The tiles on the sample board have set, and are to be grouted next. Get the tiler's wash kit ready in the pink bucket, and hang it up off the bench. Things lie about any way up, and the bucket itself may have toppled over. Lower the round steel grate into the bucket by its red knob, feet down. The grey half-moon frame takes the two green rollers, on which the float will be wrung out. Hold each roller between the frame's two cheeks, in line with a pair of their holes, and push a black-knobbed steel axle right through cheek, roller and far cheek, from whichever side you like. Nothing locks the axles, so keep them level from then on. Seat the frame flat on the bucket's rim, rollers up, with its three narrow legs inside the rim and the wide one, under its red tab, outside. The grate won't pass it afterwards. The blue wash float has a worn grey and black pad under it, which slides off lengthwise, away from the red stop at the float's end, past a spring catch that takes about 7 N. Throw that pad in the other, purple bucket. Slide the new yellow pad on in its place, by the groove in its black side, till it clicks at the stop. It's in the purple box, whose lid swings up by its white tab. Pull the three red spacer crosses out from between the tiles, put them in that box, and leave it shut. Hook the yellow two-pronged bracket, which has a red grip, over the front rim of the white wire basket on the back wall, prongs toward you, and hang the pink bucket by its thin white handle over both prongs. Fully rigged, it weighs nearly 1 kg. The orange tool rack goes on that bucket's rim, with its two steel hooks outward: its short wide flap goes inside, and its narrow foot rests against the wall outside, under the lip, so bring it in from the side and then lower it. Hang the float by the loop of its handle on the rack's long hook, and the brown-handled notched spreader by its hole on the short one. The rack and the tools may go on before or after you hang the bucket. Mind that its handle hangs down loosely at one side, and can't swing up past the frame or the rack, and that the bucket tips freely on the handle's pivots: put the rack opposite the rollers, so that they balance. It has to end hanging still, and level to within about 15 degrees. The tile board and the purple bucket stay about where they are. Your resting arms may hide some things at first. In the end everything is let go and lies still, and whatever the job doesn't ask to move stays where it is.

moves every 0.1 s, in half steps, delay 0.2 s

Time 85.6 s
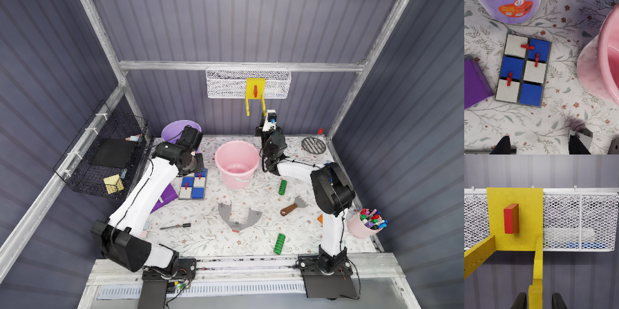C550 R537635425495471595600501505021 L463657366495588548598495518047

R502450458 L552526531479470501500
R500462464 L547528524480472502500
R499472472 L545538517479472504500
R499478476 L537540511479474504500
R499480479 L532540507482476504500
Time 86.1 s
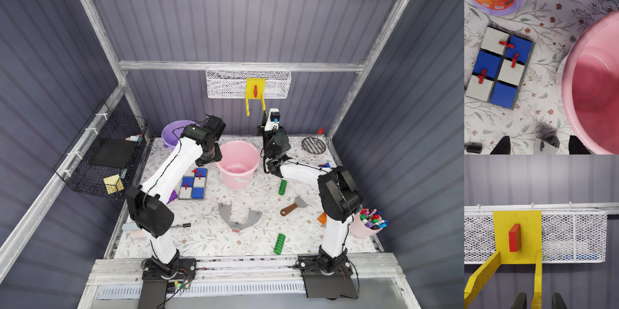C550 R537628419496468595600503505021 L477660376493592539594494533047

R498480480 L518534499483482505500
R498484483 L512530494483484505500
R497486485 L511528493486486505500
R497488485 L512530491486488505500
R497488488 L511532489486490505500
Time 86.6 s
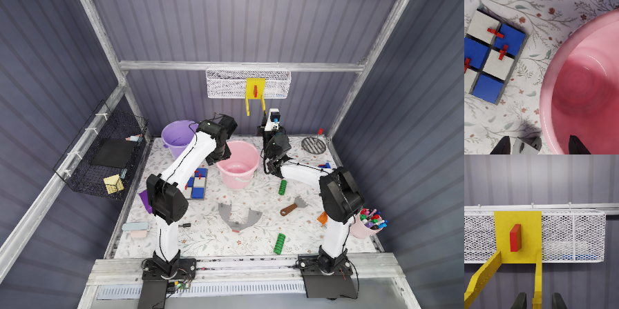C550 R537628418496469595600503505021 L484665381490594532590495544047

R497488488498502496500 L513528490486492505500
R495488486 L510524490488494503500
R497488488 L509524489488494503500
R497488488 L507526488486494505500
R495488486 L509526489488494506500
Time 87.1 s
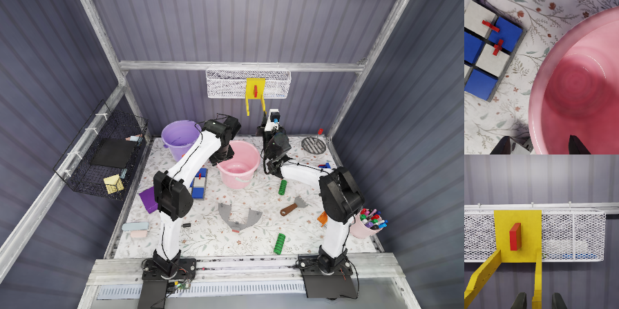C550 R537629418496469595600502505021 L486668381489595528588496548047

R495488486 L506522489488496506500
R497488488 L501518486489498504500
R497488488 L498514486491498505500
R497488488 L497512485491498505500
R497488488 L497514485491498505500
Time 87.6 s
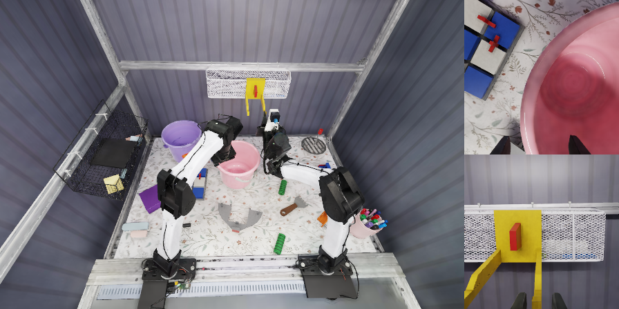C550 R537629418497469595600502504021 L488670382489596527587496550047

R495488486 L497514485491498505500
R497488488 L497512485491498505500
R500488490 L497514485491500505500
R502490494 L497514485491500505500
R502492494 L497512485491500505500
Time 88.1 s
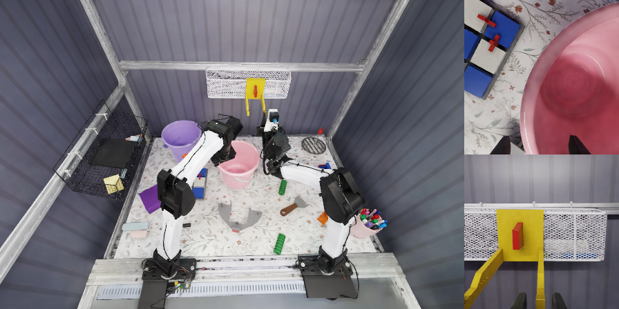C550 R537628417496470595600501504021 L488670382489596527586496550047

R502492494 L495514483491500505500
R502492494 L495514483491500505500
R502490494 L495514483491500508500
R502490494 L495514483491500508500
R501490496 L495514483489500507500
R501492496 L494514485491500508500
R500494497 L494514485492500507500
R500494497 L495512486492500507500
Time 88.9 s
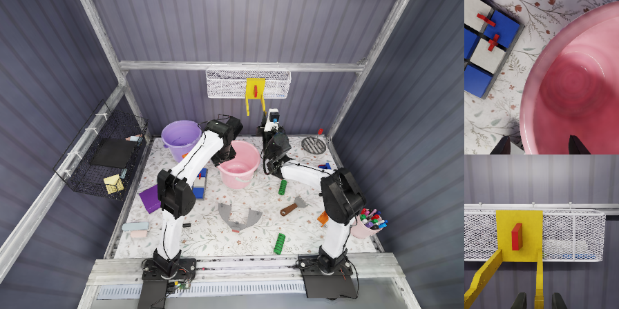C550 R537628417497470595600501504021 L488670382489596527586496550047

R501492496 L494514485491500508500
R500494497 L494514485491500508500
R500494497 L494512485491500508500
R500494497 L494514485491500508500
R500494497 L494514485492500507500
R501494496 L495512486492500507500
R500492497 L494514485491500508500
R500494497 L494514485491500508500
R500494497 L494512485491500508500
R500496497 L494512485491500508500
R500494497 L494512485492500507500
R500494497 L495512486492500507500
R500494497 L495512486492500507500
R500494497 L494512485491500508500
R500494497 L494514485489500507500
R500496497 L494512485491500508500
L495512486492500507500
L495512486492500507500
L495512486492500507500
L494512485492500507500
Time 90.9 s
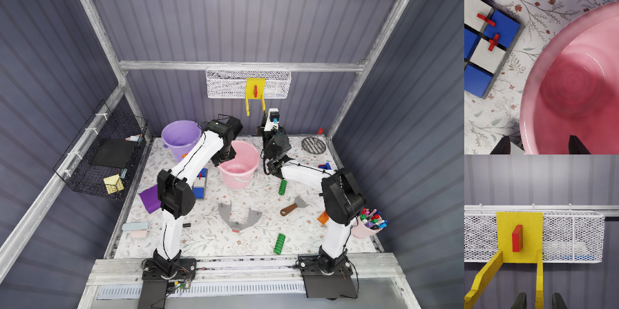C550 R537627417497470595600501504021 L488670382489596527586496550047

L494512485491500508500
L495512486492500507500
L494512488492500507500
L496512489493498505500
L497512490493498505500
L493516492493498505500
L489520494493498505500
L487530495493498505500
L484538498493498505500
L488526499
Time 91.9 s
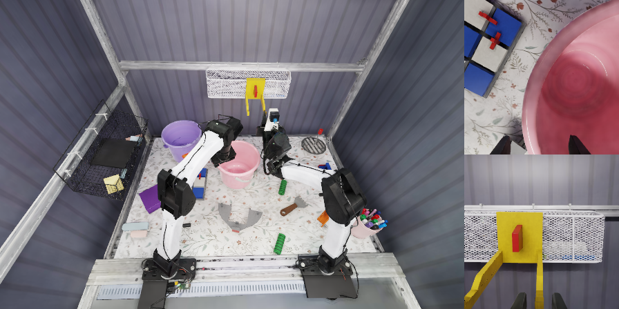C550 R537627417497470595600501504021 L488671381488596525586497550047

L492516504
L491512505
L489514504
L488508503
L488504503
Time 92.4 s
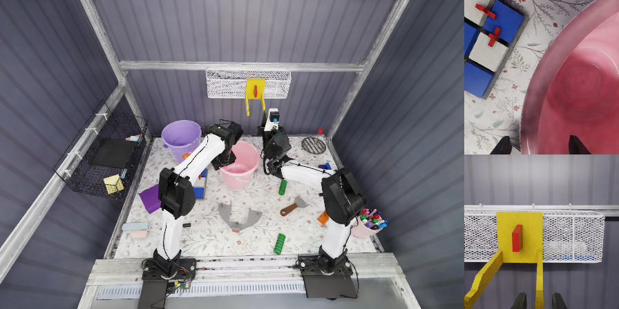C550 R537627417497470595600501504021 L488678381487597522586500550047

L488506503
L487506500
L487502500
L487498500
L487496497
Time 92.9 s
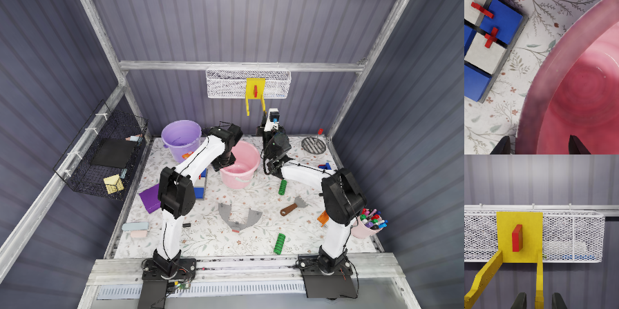C550 R537627417497470595600501504021 L487680382487597522586500551047

L487494497
L488492496
L488488496
L488488496
L488488496
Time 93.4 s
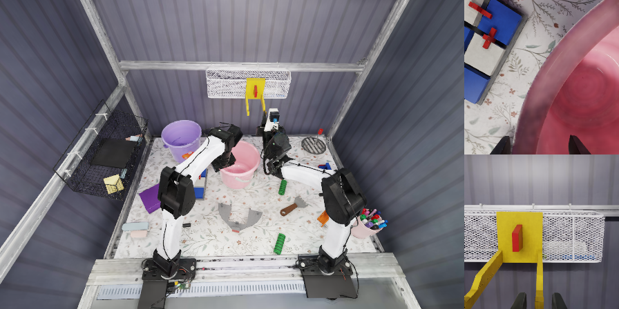C550 R537627417497470595600501504021 L487681382487597522586500551047

L488488496
L488488496
L487488495
L487488495
L488490496
L489492494
L489494494
L491494495
L491494495
L491494495
L491494495
L491494495
L491494495
L491494495
L491494495
L491494495
L491494495
L495498496
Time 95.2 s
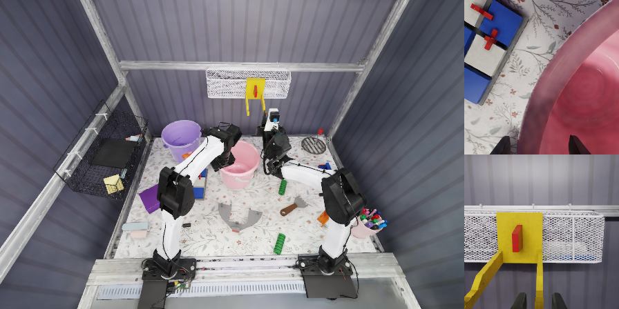C550 R537627417497469595600501504021 L487681382487596523586499551047

L497500498
hold
hold
R509496502497500498500 L498502499499500502460
R519492505495502496500 L498502499499500502460
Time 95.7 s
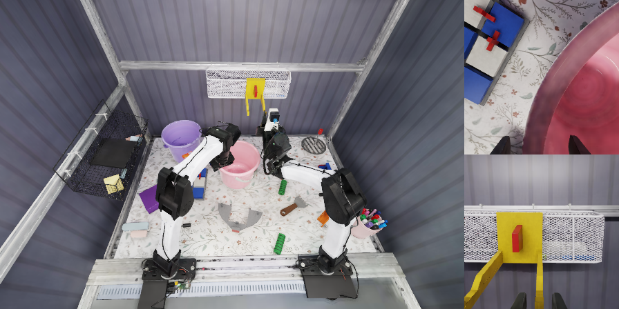C550 R537627417497469595600501504021 L486680382487596524586499551047

R538488504489502491500 L503484505504500498474
R552482502483502486500 L510464513511500493483
R576486501476502481500 L511444511512500494483
R587496502469502478500 L511424509512502494483
R583520504464500474500 L518420506512508494490
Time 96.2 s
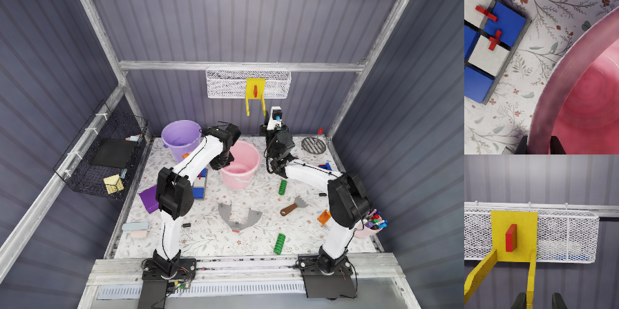C550 R541625416497474596600498503021 L486679382487596523586500550017

R575540505460498474500 L521430499510516497490
R559550506461496475500 L528458494504528501490
R549552505464496477500 L538476494500538503490
R533540503472494483500 L547490499500548503490
R524526501480496487500 L553494504503554500490
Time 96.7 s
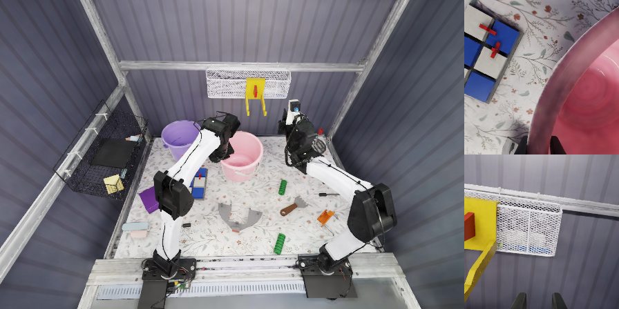C550 R558623416498490599599486501021 L487666382491595529590495544017

R513518500486496492500 L548504510503556500490
R508510499491496495500 L546506516504556498490
R508502499 L544508519505552497490
R508496499 L541508522505550497490
R511492499 L538510522504544495490
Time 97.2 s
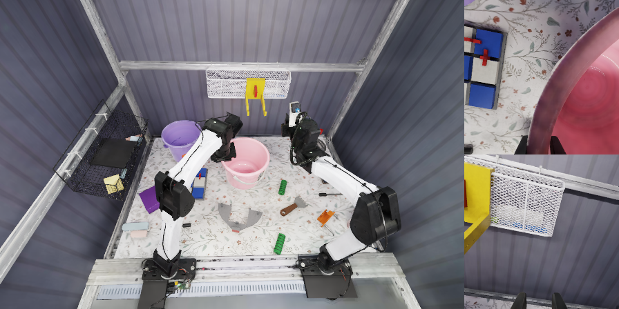C550 R561629416495501600598480505021 L491666381496596528599500512017

R511490499 L538512522504542495490
R511490499 L538512522502538494490
R511490499 L536512523502536494490
R511490499 L533512523502534494490
R508490499 L531510525502530494490
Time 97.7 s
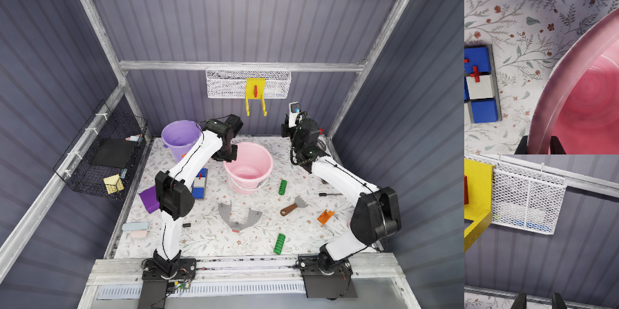C550 R561629416495502600598480505021 L494667382502596528599502487017

R504492501 L531510525502528494490
R502494501 L533510523502528494490
R502496501 L534506522502526494490
R502494501 L531502522501526493490
R502494501 L532502520501524493490
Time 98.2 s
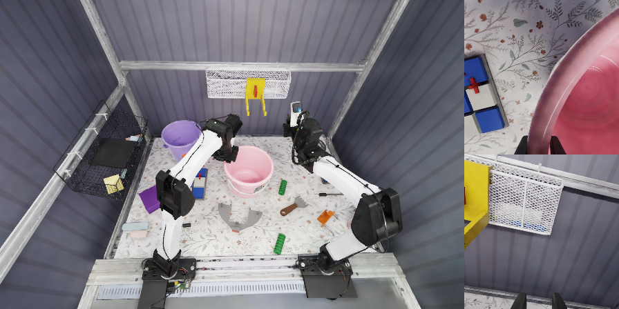C550 R562629416495502600598480505021 L495668382505596526596503472017

R502494501 L529504515499524494490
R502494501 L527508511497522495490
R502494501 L527508511497520495490
R502494501 L524508511498516493490
R499494502 L523508510498514493490
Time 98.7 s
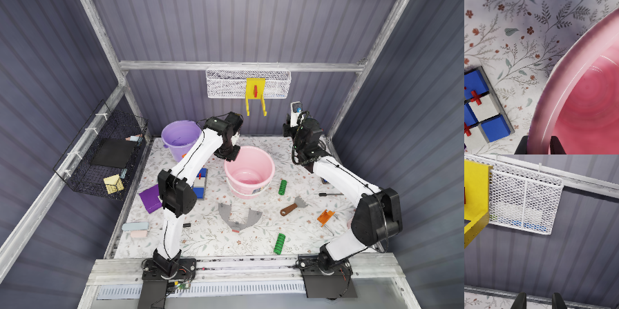C550 R562629416495502600598480505021 L497667384508596526591503460017

R499494502 L520510510498508493490
R499494502 L519512512498506496490
R499494502 L519512512499502494490
R499494502 L519512512498502493490
R499494502 L519512512498502493490
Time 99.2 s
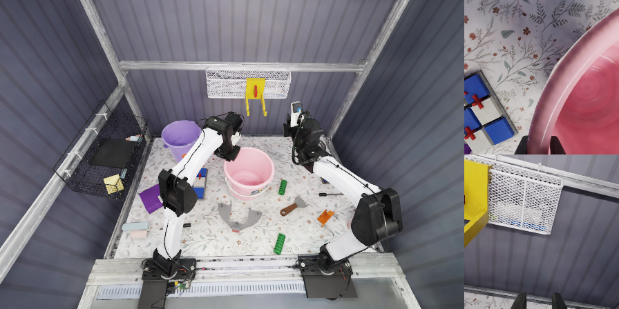C550 R563629416495502600598480505021 L497667384509596525589504454017

R499494502 L519512512498502493490
L521512512498502493490
L521512512498500493490
L521512512498500493490
L521510512498500493490
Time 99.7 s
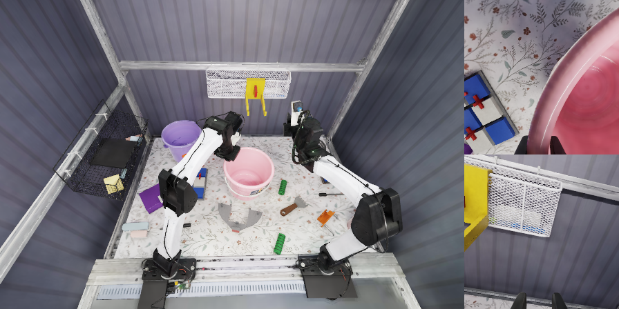C550 R563628416495501600598480505021 L497667384509596525589504454017

L521508512501502493490
L521508512501502493490
L521508512501500493490
L521508512499500492490
L521508512501500493490
L521510512501502493490
L523512510501502493490
L524516511502502491490
L527528511503502490490
L530534511506502489490
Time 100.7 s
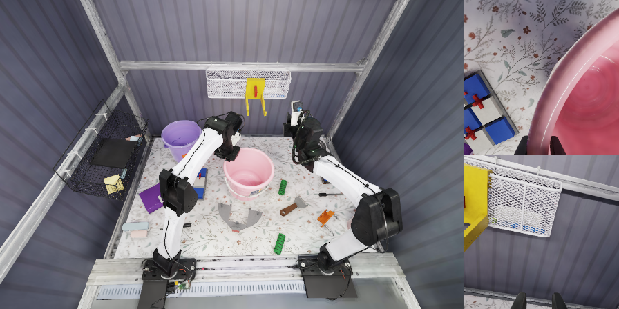C550 R563628416495501600598480505021 L497668384508597524589504454017

L531524512510504487490
L533506516514502485490
L531492519516502482490
L529496518514502485490
L528500517511502486490
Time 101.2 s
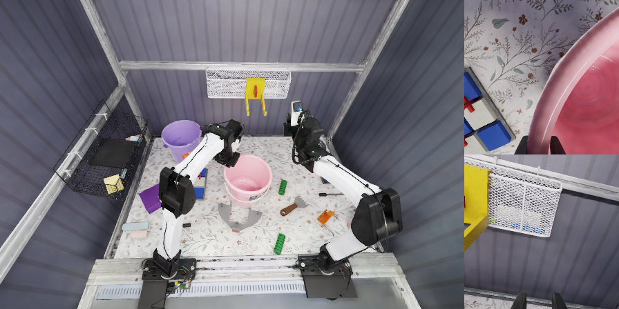C550 R563628416495501600598480505021 L496678383507597521589504454017

L526500515509502489490
L525502514507502491490
L523506513507502491490
L521508512506502492490
L520508510505502494490
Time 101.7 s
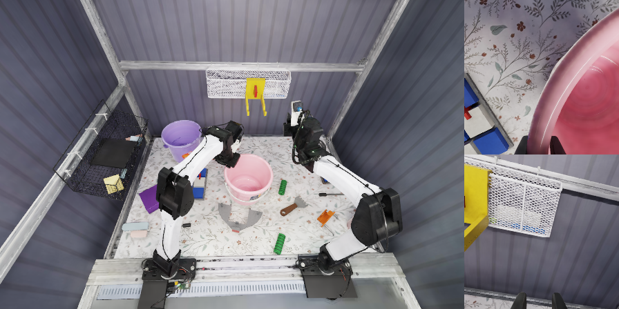C550 R563628416495501600598480505021 L497679384510597524588503453017

L519508512504500495490
L519508512504500495490
L519508512504500495490
L519508512504502495490
L520508510504502495490
L520508510504502495490
L520508510504502495490
L520508510504500495490
L520508510504502495490
L520508510504502495490
L520508510504502495490
L520508510504500495490
L520506510504500495490
L517506511504502495490
L517506511
L517506511504500495522
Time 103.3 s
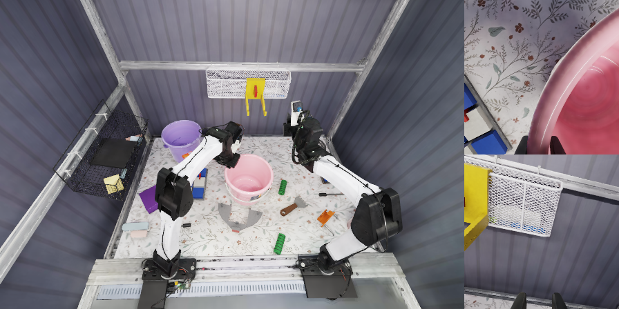C550 R562628416495502600598480505021 L498679384511596525588502453017

L517506511504500495522
L515506510504500495518
L513506505
L513504503
L512502504
L512500501
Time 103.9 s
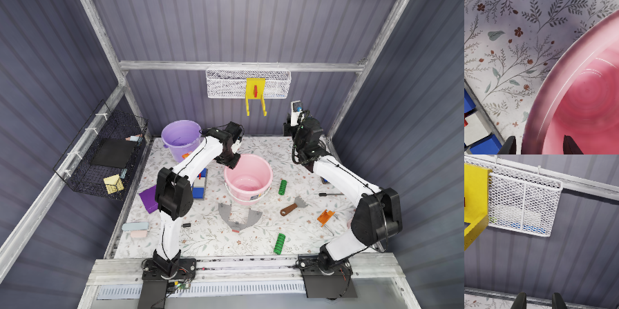C550 R562628416495502600598480505021 L498680385512596526588502453038

L512500501
L512500501
L512500501
L512500501
L512502501
L512502501
L509502502
L507502501
L507502501
L507502501
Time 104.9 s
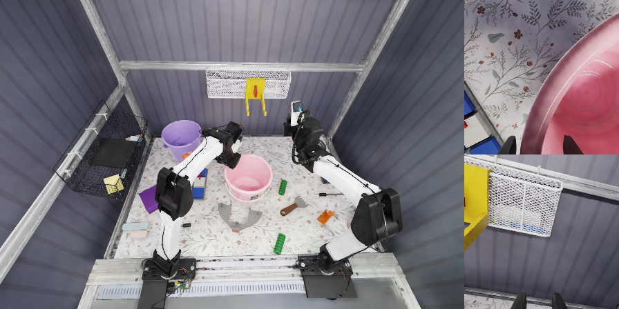C550 R562628416495502600598480505021 L499680385512596527588502453038

L507502501
L507502501
L507502501
L507502501
L507502501
L504502501
L503502502
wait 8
R509504502503504502517 L502496501
R516508505508506503517 L500488500
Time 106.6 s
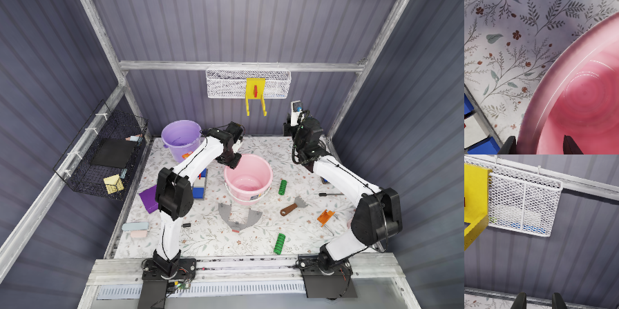C550 R562628416495502600598480505021 L500679385513595527588501453038

R531532512506510505509 L498480496
R548558517505514507500 L493474487
R550566517501514506500 L491480483
R553568516501516508500 L489478479493500505500
R554562515505516509500 L487474477493500505500
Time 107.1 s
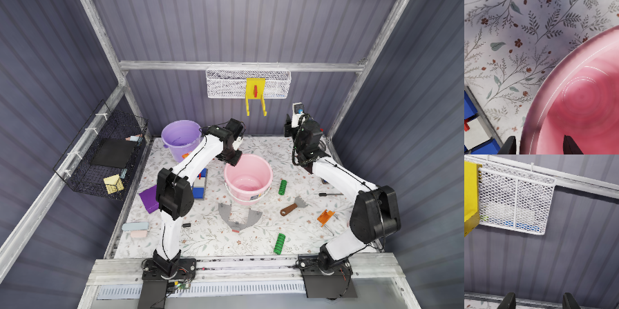C550 R566632418498500600598481502037 L500675387514594530588501453038

R560564514507518511500 L487470477493500505500
R547550509505514509500 L489484479493500505500
R547548509505516509500 L489490479491500505500
R549548508509516512500 L489492479491500505500
R561564513507518511500 L489484481492500504500
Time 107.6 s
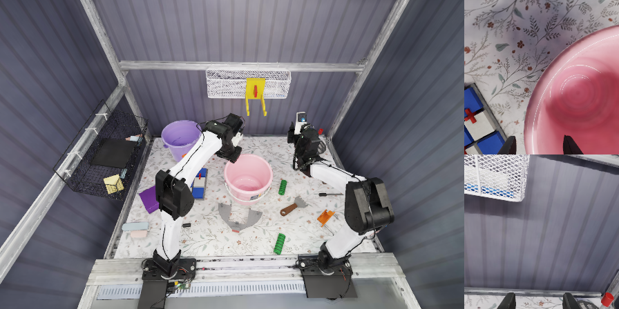C550 R575645422507501600598483493037 L500668385515594530588501453038

R551556507504516508500 L489490481493500505500
R549554505504516508500 L489498481492500504500
R550548504507516511500 L489504481491500505500
R562562508509518512500 L491502483492500504500
R552556502504514508500 L493502487493502505500
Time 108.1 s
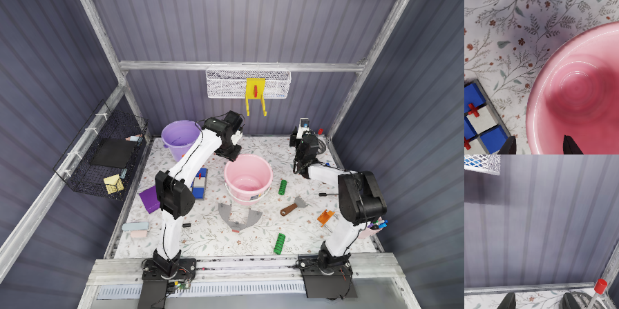C550 R582655425516500599598486485037 L499665384514595529588501453038

R550558504504514508500 L494506488495502503500
R550550504507516511500 L494506488495500503500
R559560508509518512500 L494508488495500503500
R568574510506520512500 L494508488495502503500
R568570510507520511500 L494508488495502503500
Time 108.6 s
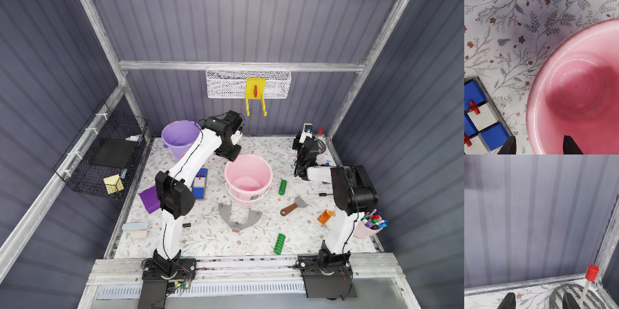C550 R593669429525500597596490475037 L499665384514595529588501453038

R563558511510520510500 L494508488495502503500
R561548513511520511500 L496508489495502503500
R561542513514520511500 L493508489495502503500
R558538510513518510500 L496506489495502503500
R560544511511518509500 L495506491495502503500
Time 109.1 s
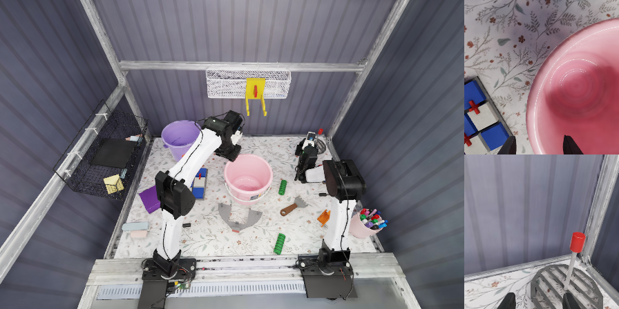C550 R604685432536503593593493464037 L499665384514595529588501453038

R555542510510518510500 L495506491
R547536509509516507500 L496506492
R542528508507512508500 L498506493
R537520511506510505500 L498506493
R534516512506508505500 L498506493
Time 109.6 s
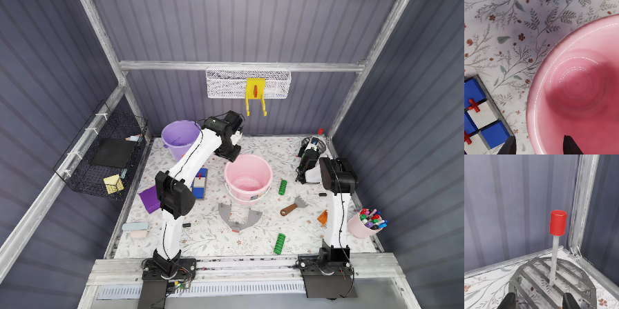C550 R612695435544502590590497456037 L498665383513595528588501453038

R529516508503508505500 L498506493
R523514506502506504500 L498504493
R519510508502504504500 L498506493
R520510510 L498504493
R521514509 L497506495
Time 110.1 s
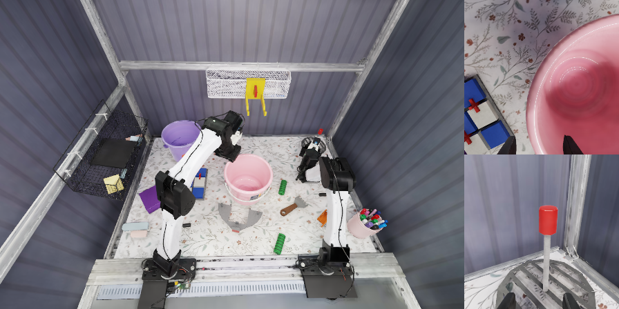C550 R616696438546501589589499454037 L498665383513595528588501453038

R518520504 L497506495
R515522504 L497506495
R512522504495502503500 L498504493
R510520503 L497506495
R510520497 L497504495
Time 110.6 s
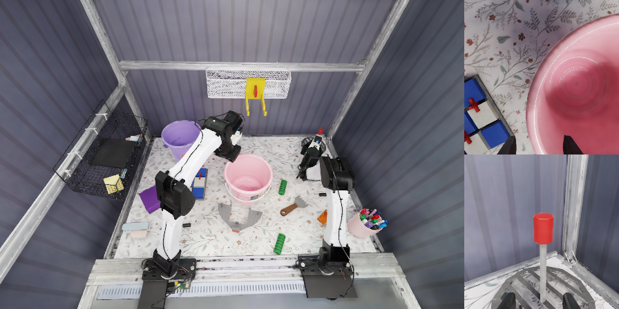C550 R618696441548499588588500452037 L498665383513595528588501453038

R509520495 L498504496
R509520495 L498504496
R509520495 L498504496
R509520495 L498504496
R509518495 L498502496
R509520495 L498502496
R508518496 L498502496
R505516497 L498502496
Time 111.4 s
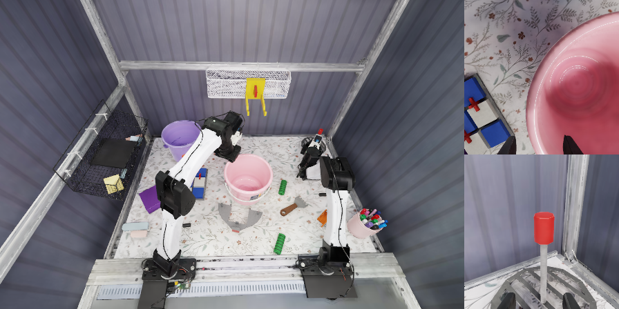C550 R619696441548500588588500452037 L498665383513595527588501453038

R505514497 L498504496
R504512495 L500502497
R505510497
R505512497
R505512497
R505510497
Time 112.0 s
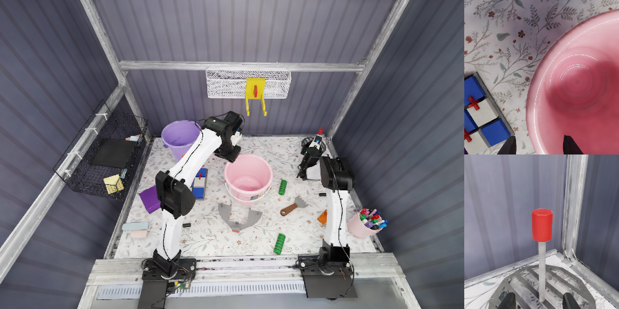C550 R619697441548501588588500452037 L498665382512596526588502453038

R504510495
R505512497
R505510497
R505510497
R505510497
R509510502
R511512509
R519510525500502500500
R522508537501502498500
R522508543
R520510539
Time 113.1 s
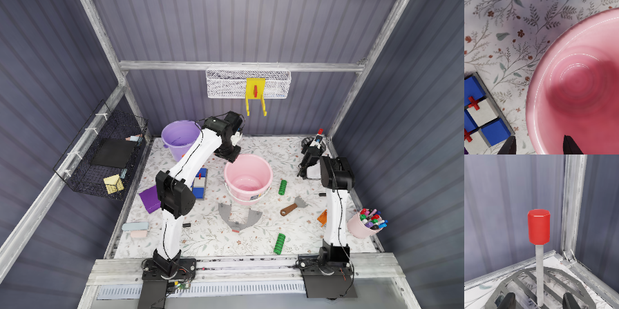C550 R621697444549500587587500451037 L498665382512596526588502453038

R515512530497500498500
R511512524
R510514520
R509512517
R509510512
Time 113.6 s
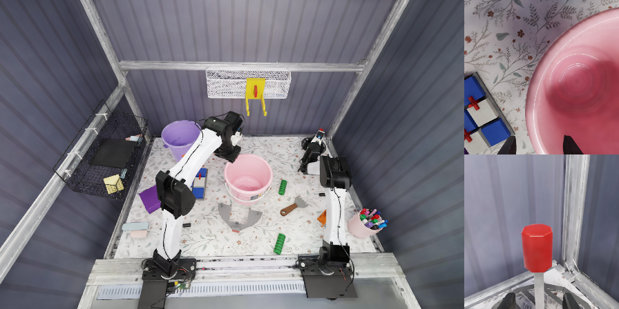C550 R625697451550498586586501450037 L498665382512596526588502453038

R509508512
R507508513
R506508515
R506510512
R504510508
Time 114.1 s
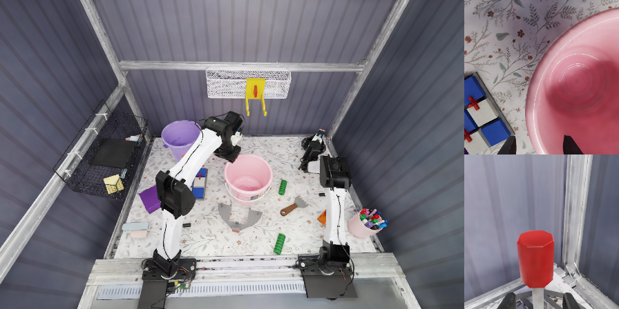C550 R626697453550499586586501450037 L498665382512596526588502453038

R502510507
R500508503
R500508503
R499508502
R502508501
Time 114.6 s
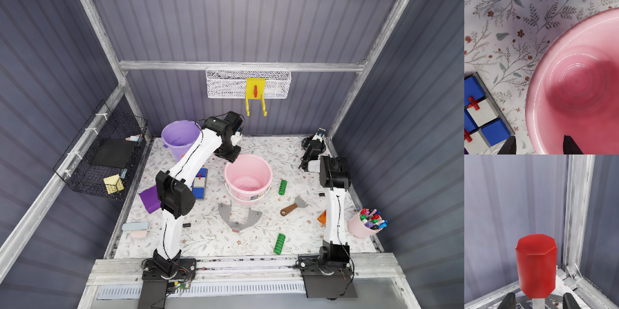C550 R627698455550499586586501450037 L498665382512596526588502453038

R500508500
R500508500
R502506501
R500508500
R502508501
R499508502
R500506500
R500506500
R500506500497498498463 L502486497508502496525
R499506502497498498463 L503470492513504493525
R502476501505500497485 L508464486520508490513
R502446501512500497494 L511448483525510487500
R502416501521500496493 L514440483530512485500
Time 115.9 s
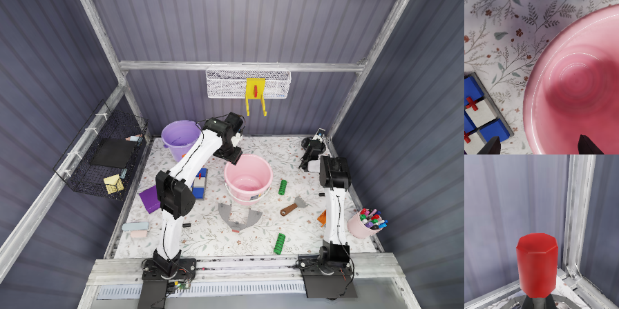C550 R627698455550499587587500450008 L499666382513596526588502452062

R502410501522500497493 L513448493527510488500
R502398501522500497493 L515448487533514487500
R502386501522500497493 L520446480538520484500
R500376500521500496493 L523434467546524480500
R500366500521500496493 L528416471554526476500
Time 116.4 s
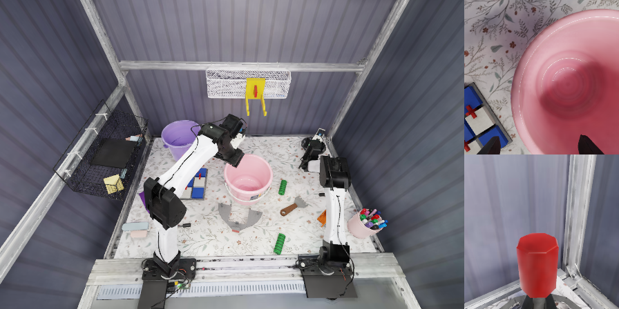C550 R627698455550499587587500450008 L501661377520591535584502445062

R495356496521496496493 L533410475558526474500
R489348491524494496493 L534412479557526476500
R490354490525494494493 L525434494542516482500
R481352482530490491493 L522436494542516482500
R473356476530486488493 L523434487545518482500
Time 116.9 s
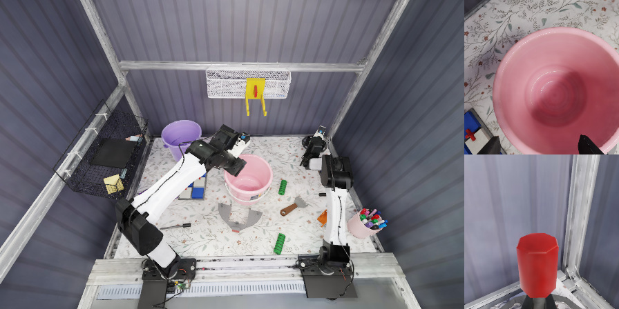C550 R626692455549502587587499451008 L507651366539576551572509432062

R460364464528480484493 L522430472549522480500
R467364471530482485493 L518428481543516481500
R475360483533488487493 L508438499534508483500
R468356480535484484493 L512440497534510483500
R456358465532478482493 L519444482539514482500
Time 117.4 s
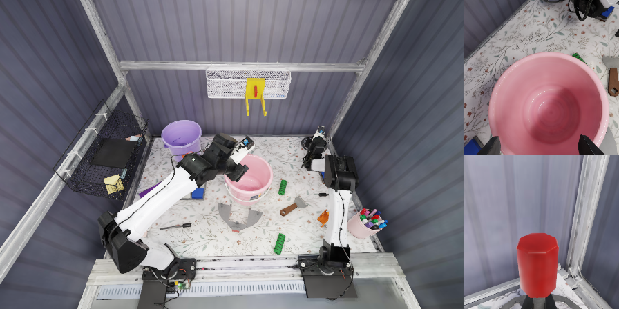C550 R623691451542504590590495458008 L510645362550564558565516426062

R459362468531480483493 L513448480534512483500
R469360481534486486493 L507446491528508484500
R464356477535482484493 L509434492532510482500
R453360463532476482493 L513436480538514481500
R457366464531478483493 L510446480532512485500
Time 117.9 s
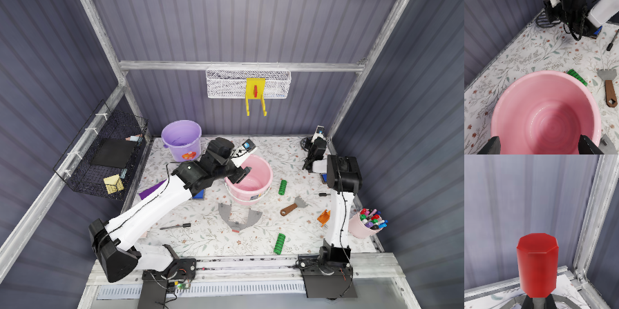C550 R619687448534503594594491467008 L513639359558552562561523424062

R453358463533476480493 L513434474536514480500
R463362476535482484493 L508442486529510482500
R456364465534478483493 L509446482529512482500
R448362459533474480493 L512444479532512482500
R456368463532478482493 L509450482525510484500
